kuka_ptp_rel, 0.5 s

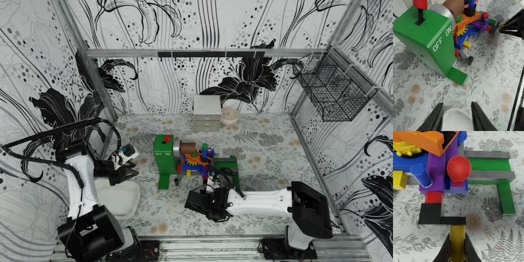R joints 74 100 65 -45 42 72, 203 -12 96, 68 -6 -73, -5 -100 4, 15. L joints 29 77 72 -88 48 93, 236 298 228, 34 -63 -70, -88 -47 0, 33. Camera -125 60 884, 64 -1 -77, -1 -100 0

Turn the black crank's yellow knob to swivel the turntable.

R: PTP_REL {A1 -0.19, A2 -0.62, A3 -3.62, A4 3.49, A5 -2.67, A6 -0.73}
R: GRIP(0.1)
L: GRIP(32.5)
